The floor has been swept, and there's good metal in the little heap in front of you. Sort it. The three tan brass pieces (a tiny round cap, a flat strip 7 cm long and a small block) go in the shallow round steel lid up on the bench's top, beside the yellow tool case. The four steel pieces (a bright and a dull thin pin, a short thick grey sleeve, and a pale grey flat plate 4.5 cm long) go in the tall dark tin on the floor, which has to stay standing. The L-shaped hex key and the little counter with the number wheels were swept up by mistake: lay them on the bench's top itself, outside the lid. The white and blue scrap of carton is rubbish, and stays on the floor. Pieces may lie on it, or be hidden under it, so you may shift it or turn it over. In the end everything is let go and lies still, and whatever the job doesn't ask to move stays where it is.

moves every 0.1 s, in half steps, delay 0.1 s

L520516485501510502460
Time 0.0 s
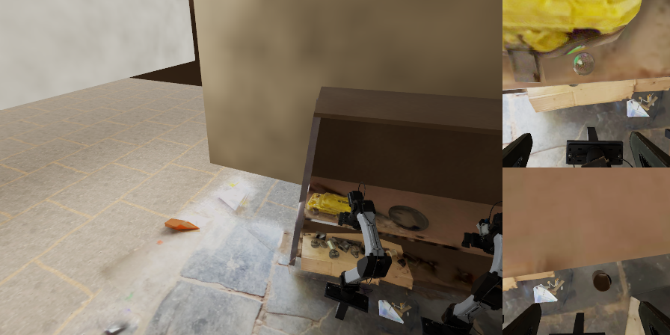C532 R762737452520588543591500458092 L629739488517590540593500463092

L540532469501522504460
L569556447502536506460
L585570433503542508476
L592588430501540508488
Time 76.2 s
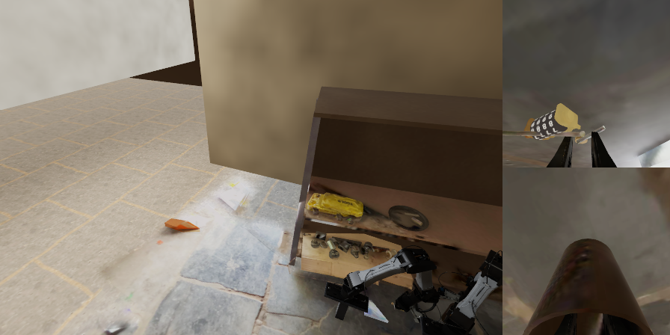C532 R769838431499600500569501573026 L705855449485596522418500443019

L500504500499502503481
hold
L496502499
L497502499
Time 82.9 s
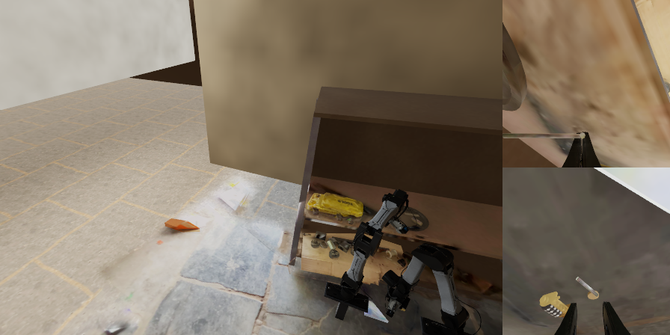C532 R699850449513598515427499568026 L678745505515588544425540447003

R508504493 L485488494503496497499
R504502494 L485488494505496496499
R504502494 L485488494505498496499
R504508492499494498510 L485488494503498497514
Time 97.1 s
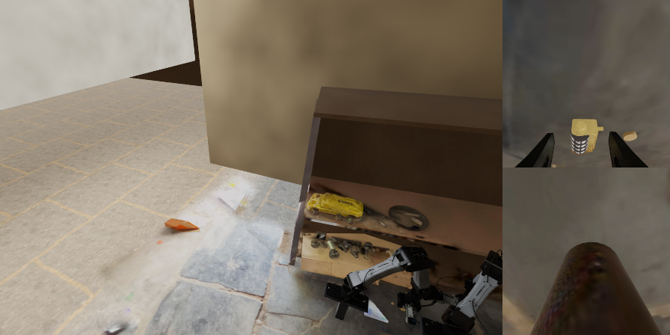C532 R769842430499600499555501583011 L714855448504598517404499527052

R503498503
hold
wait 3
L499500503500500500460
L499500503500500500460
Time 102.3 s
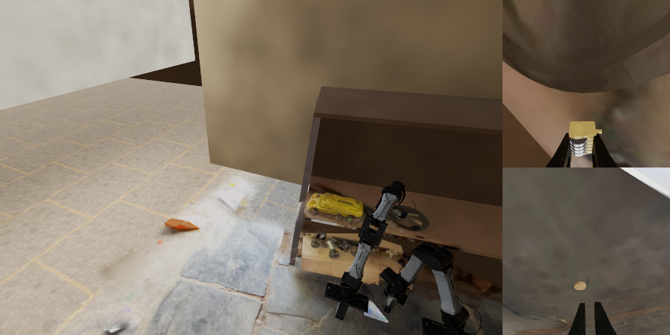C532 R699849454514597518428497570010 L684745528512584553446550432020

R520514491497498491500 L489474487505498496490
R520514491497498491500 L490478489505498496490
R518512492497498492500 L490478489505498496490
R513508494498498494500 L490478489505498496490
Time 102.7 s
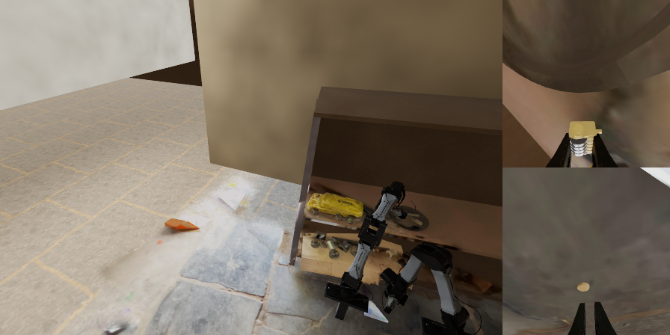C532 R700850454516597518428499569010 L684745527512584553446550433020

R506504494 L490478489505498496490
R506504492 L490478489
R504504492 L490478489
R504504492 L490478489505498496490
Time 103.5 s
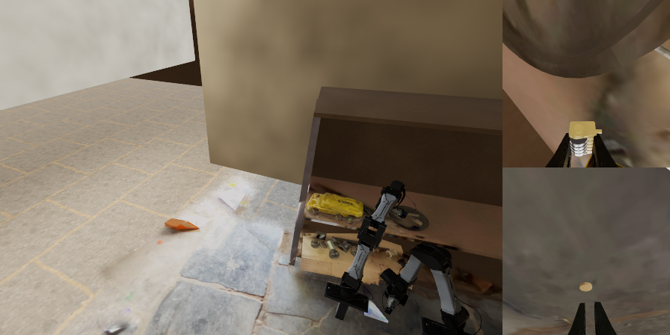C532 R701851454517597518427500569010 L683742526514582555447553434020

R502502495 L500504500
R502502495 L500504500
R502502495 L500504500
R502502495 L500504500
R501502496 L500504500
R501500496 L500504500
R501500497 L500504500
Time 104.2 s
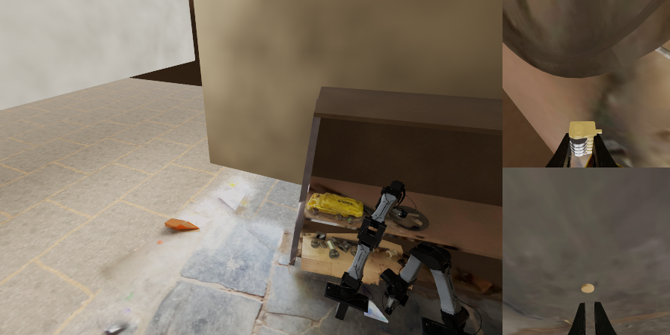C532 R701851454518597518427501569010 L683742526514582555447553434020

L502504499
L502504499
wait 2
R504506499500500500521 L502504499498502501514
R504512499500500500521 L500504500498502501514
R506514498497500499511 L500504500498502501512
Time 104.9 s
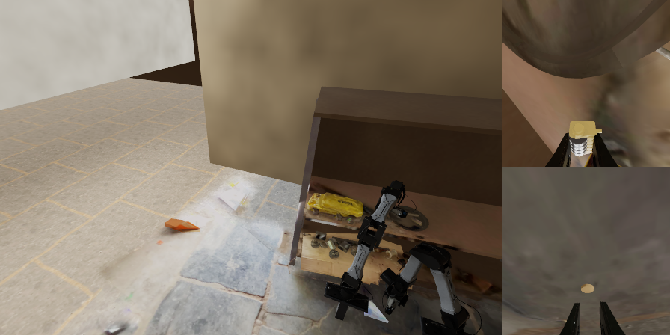C532 R701851454518597518427500569025 L683742526514582555448553433027

R508514497
R506514504
R503512508
R499512511
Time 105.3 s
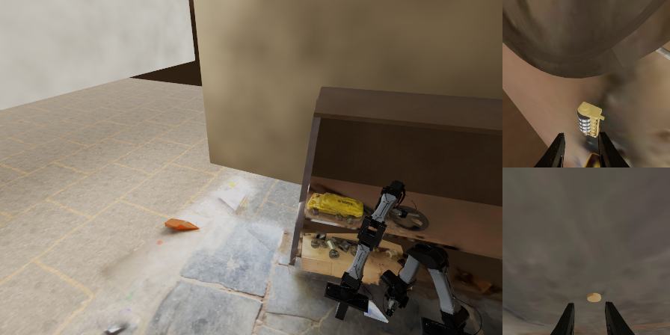C532 R702854453519597516427503569030 L683742526514582555448553433033

R498512511
R498510511
R499508511
R499504511
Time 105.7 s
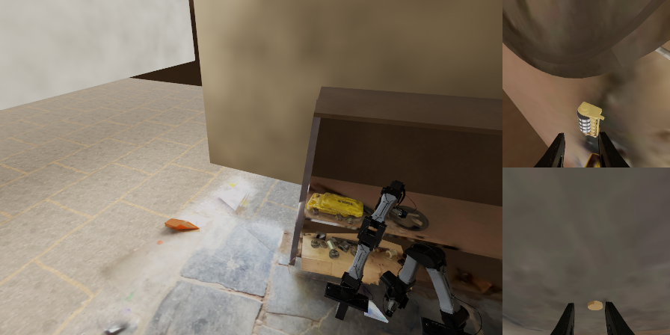C532 R702856453519597516427503568030 L683742526514582555447553434033

R497502510
R497502510
R497502510
R497502510
R497502510
R497502510
R497502510
R497502510503502503469
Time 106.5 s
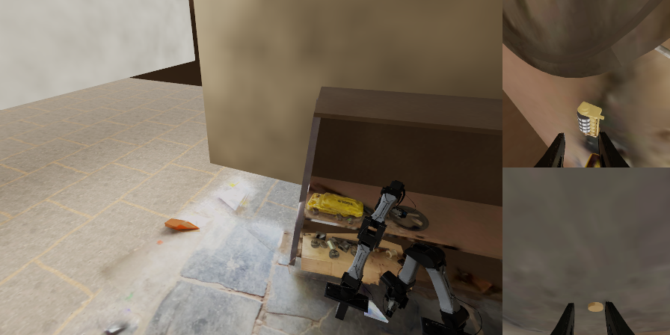C532 R703856453519597516427503568030 L683742526514582555447553434033

R497502510503502503469
R498502507503502501489
R498502505501502502489
R498502505501502502489
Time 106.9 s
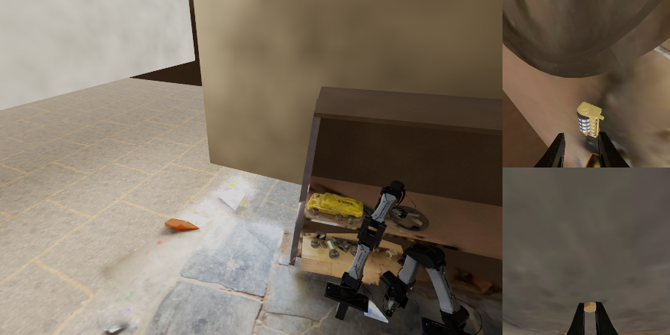C532 R702856453518597517427502568012 L683742526514583555447553434033

R498502505
R498502507
R498502507
R498502505
R498500505
R498502505
R498502505
R498502505
R498500507
R498502507
R498502505
R498482505 L497472486
R497462503 L495444472
R491426505 L481404458504484482500
R484394514508504506490 L469378447509468465500
R479362524515522514490 L454388440506452449500
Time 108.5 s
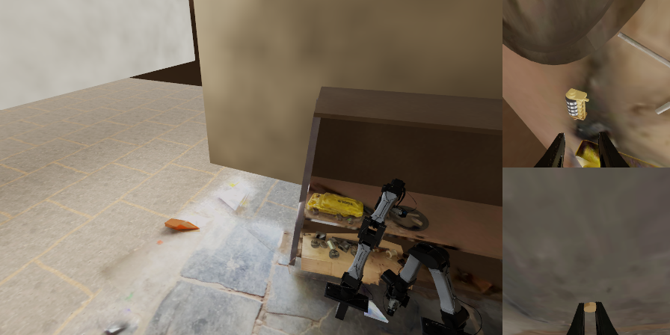C532 R703850452520597514427505568012 L679738521510586550448547428033

R480346528520542521490 L445392437507442439500
R476336540525560530490 L438408435504436431500
R468334555532572538490 L431432439498430431500
R465332558534580543490 L434458444490430434500
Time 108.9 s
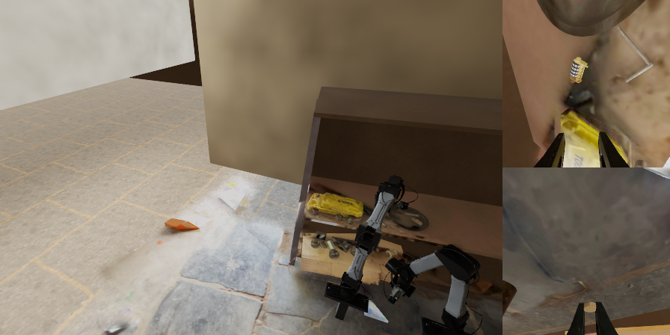C532 R702827454518597516440498580012 L669725512516582554483557419033

R469332551531582547490 L440472449486430435500
R471328544528582550490 L443482452486430435500
R471324539526582552490 L445486451486430435500
R471320533525580555490 L448490452488430434500
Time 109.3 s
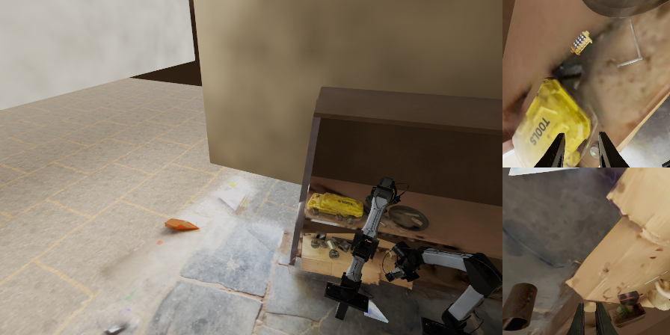C532 R701801461510597523477480595012 L658724504519582555528549417033

R474318528526578557490 L449496456488430434500
R477318527524578559490 L452504459486430435500
R480318522523578560490 L453510461485430437500
R486328526521578562490 L456516464485432437500
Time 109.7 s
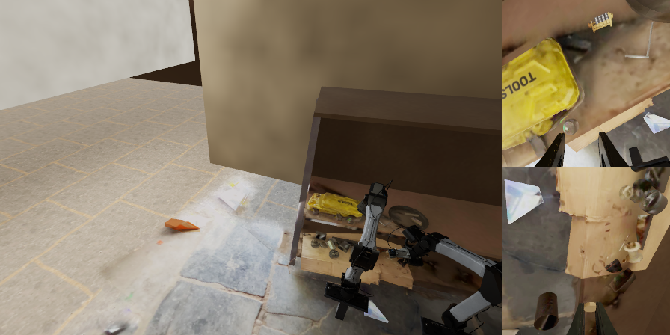C532 R699774465499595531520469593012 L647726498522580556568528432033

R487336530519576563490 L459522466486432439500
R496352544516576564490 L479508475493454454500
R500368557512574566490 L497494486499474471500
R508400580506570566490 L507486496503490484500
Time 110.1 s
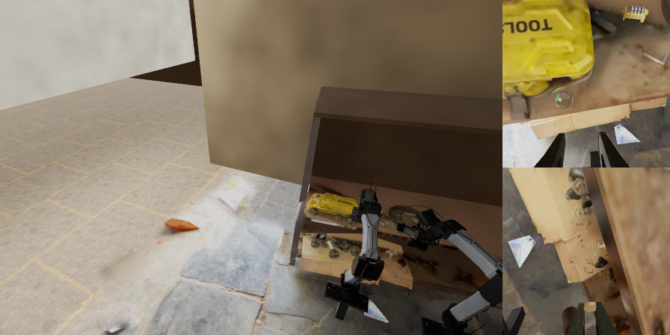C532 R700748472489589545561470574012 L640731493523580555590504457033

R513422595499568566490 L504488499505494490500
R518440614496566569490 L504488499506498494500
R522450626494564570490 L502486499507498496500
R520476620493556566490 L502484499507498496500
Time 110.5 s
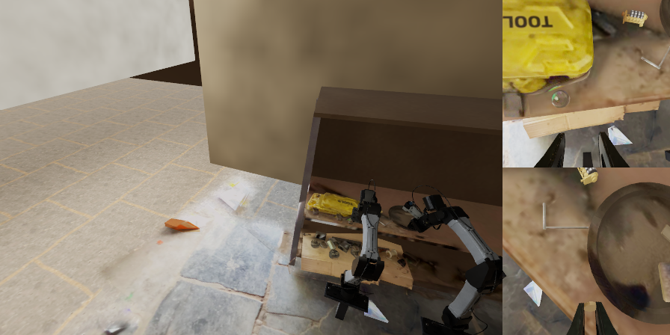C532 R706737491482583553589491544012 L641731492524580555591500459033

R515496611493548561490 L502484499509498495500
R504514573497532546490 L502484499507498496500
R495524542499520534490 L502484499508500497500
R487522511499510522490 L502484499508500497500
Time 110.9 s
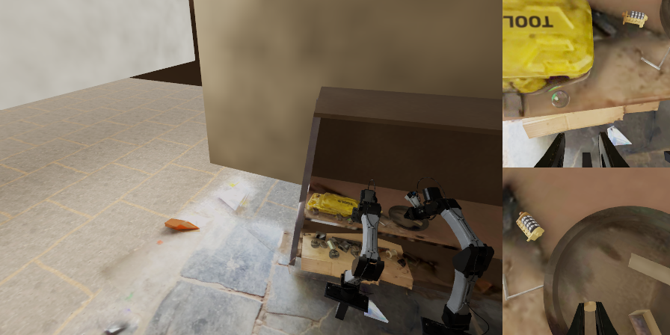C532 R711740509476580556597514521012 L641731493524580555592500460033

R487530492497504516490 L502484499508500497500
R489510487499502511490 L502484499508500497500
R490490482501500510490 L502484499508500497500
R490488482501500508490 L502484499508500497500
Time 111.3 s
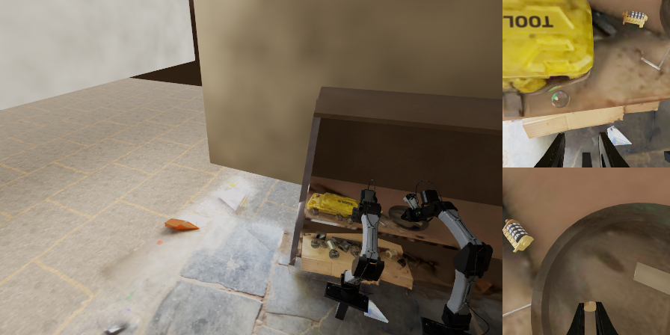C532 R710745512474579556597519518012 L641731493524580555592500460033

R490488482501500508490 L502484499508500497500
R490490482500500506490 L502486499508500497500
R490488482500500506490 L499488498506500498500
R490488482500500506490 L499492498
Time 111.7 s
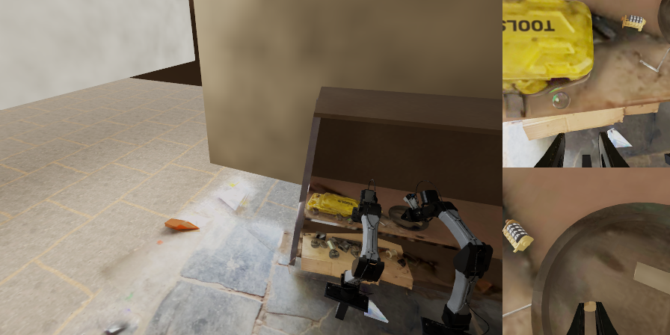C532 R710745512474579556597519518012 L641730493525579557592500460033

R490488482500500506490 L502494499
R490488482500500506490 L502496499
R490488482500500506490 L500494500
R490488484500498506490 L500496500
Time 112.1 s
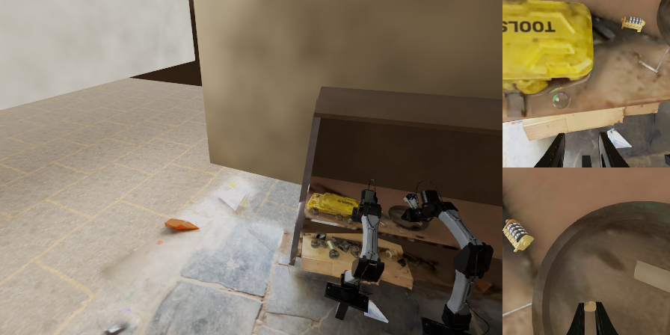C532 R710745511474579556597520517012 L641730493525578557592500460033

R492488490 L502496499
R494488494 L500496500
R496490495 L500496500
R496490495 L502496499
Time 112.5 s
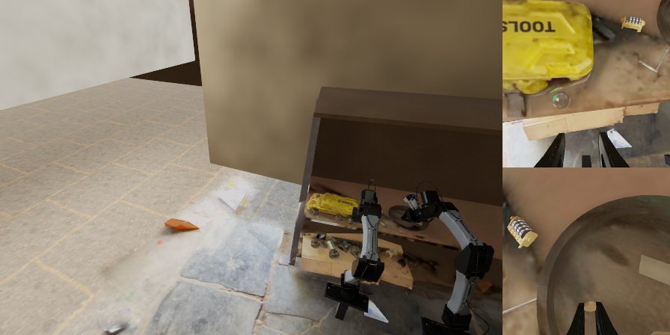C532 R710745510472579555596522517012 L641730493525578557592500460033

R499488496 L502496499
R499488496 L500496500
R497488497 L500496500
R499488496 L502496499
R499488496 L502496499
R499488496 L500496500
R497488497 L500496500
R499488496 L500496500
R499490498 L502496499
R499490498 L502496499
R499490498503500501514 L500496500
R499490498503500501514 L500496500
R499490498503500501511 L502496499
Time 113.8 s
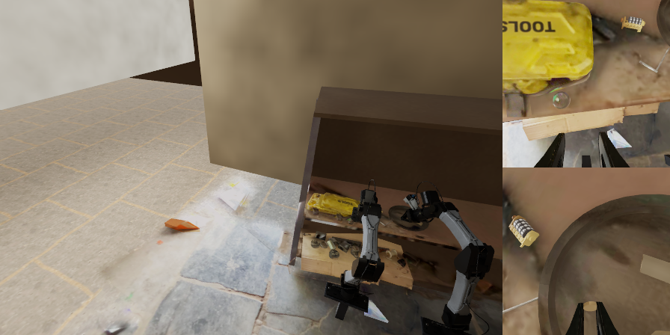C532 R709745510472579555596522517018 L641730493525578557592500460033

R499490498 L500496500
R499490498 L500496500
R499492498 L502496499
R504474488 L502496499
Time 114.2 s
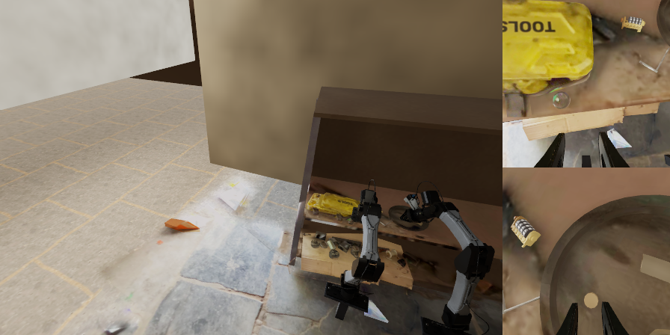C532 R709745510472578555596522517024 L641730493525578557592500460033

R512456479 L500496500
R519424470506500500500 L500496500
R526392470517500501500 L502496499
R525390468524498502500 L500496500
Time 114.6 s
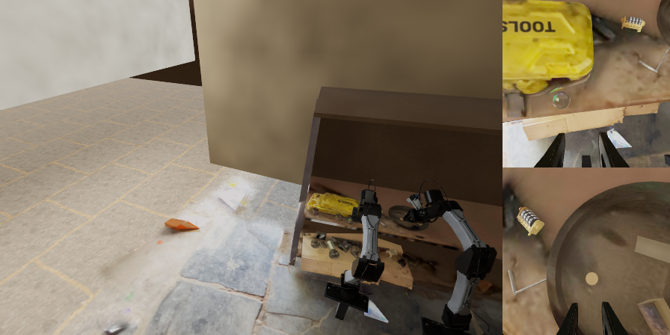C532 R711740504471580552596524515024 L641730493525578557592500460033

R521396469525498504500 L500496500
R513430481520496502500 L502496499
R505460496513496500500 L502496499
R499482504508496499500 L500496500
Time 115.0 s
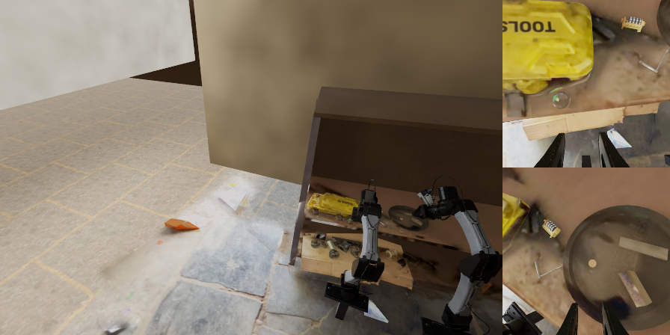C532 R714727499470575559595525516024 L641730493525578557592500460033

R501488510506496498500 L500496500
R503490509506496498500 L500496500
R503490509506498498500 L500496500
R503490509 L502496499
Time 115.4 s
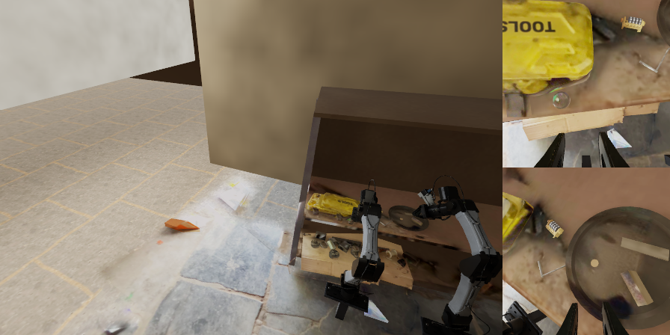C532 R714726499469574560595526517024 L641730493525578557592500460033

R503490509 L502496499
R503490509 L500496500
R503490509 L500496500
R503490509 L502496499
R503490509 L502496499
R503490509 L500496500
R503496509 L500496500
R503502508 L500496500
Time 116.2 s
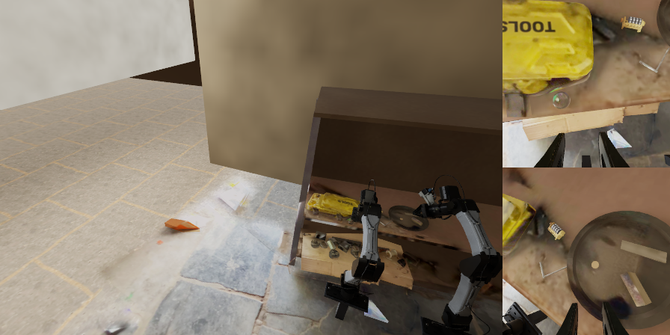C532 R714725499469573561595525518024 L641730493525578557592500460033

R504506507 L500496500
R504506507 L502496499
R503506508 L502496499
R503506508 L500496500
R503506508 L500496500
R503506508 L502496499
R503506508 L500496500
R503506508 L500496500
R500506506 L502496499
R500506506 L502496499
R500506506 L500496500
R500506506 L500496500
R500506506 L502496499
R500506506 L502496499
R500506506 L500496500
R500506506 L500496500
R500506506 L500496500
R500506506 L500496500
R500506506 L502496499
R501506504 L502496499
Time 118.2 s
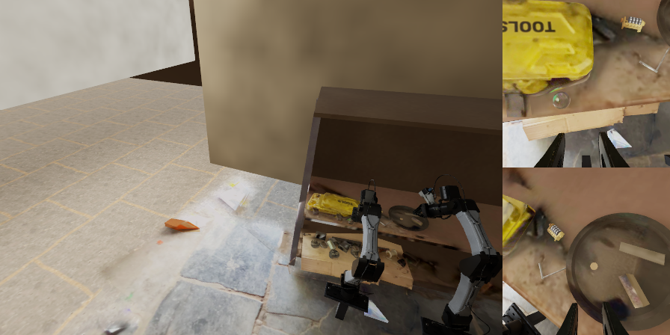C532 R714725499469573561595524519024 L641730493525578557592500460033

done
